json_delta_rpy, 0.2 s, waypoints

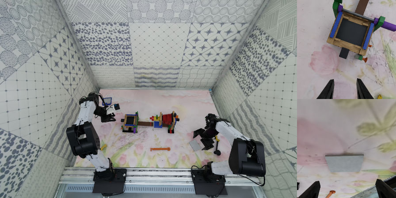R 193 -287 54, -12 24 -96, -91 -42 1, 86. L 333 317 151, 14 -48 -86, -95 -31 2, 37. Camera -95 65 906, 62 1 -78, 1 -100 0

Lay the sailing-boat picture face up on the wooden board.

{"right": {"position": {"x": 10.7, "y": 6.2, "z": -17.0}, "rotation": {"roll": -0.5, "pitch": -2.8, "yaw": -0.6}}, "left": {"position": {"x": 0.0, "y": 0.1, "z": -0.1}}}
